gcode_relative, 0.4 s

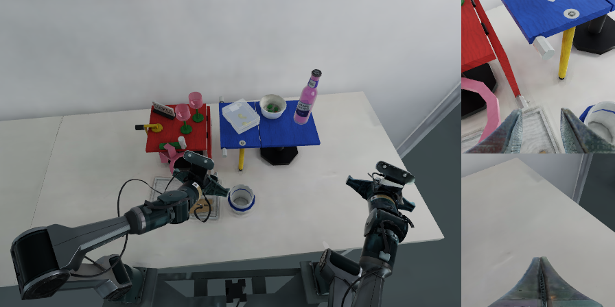R 197 -418 252, 71 -44 -55, -51 -86 2, 0. L 268 50 200, 71 -31 -63, -43 -90 -3, 33. Camera -123 11 916, 54 -3 -84, -4 -100 1

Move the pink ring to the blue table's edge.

T2 G91 G1 X8.8 Y23.5 Z-7.7 A0.4 B3.8 C8.2 S32.9
